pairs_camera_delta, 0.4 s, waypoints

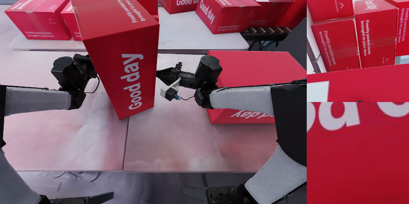R 10 -113 490, -96 -24 14, 6 -67 -74, 0. L -276 -210 560, 3 -83 55, 16 -54 -82, 0. Camera 555, 3 -54 -84

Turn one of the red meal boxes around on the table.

R: position x=-25 y=+54 z=-59 rotation rx=+1.9 ry=+1.4 rz=+1.9 | L: position x=+64 y=-5 z=+4 rotation rx=-0.3 ry=+9.1 rz=+13.9
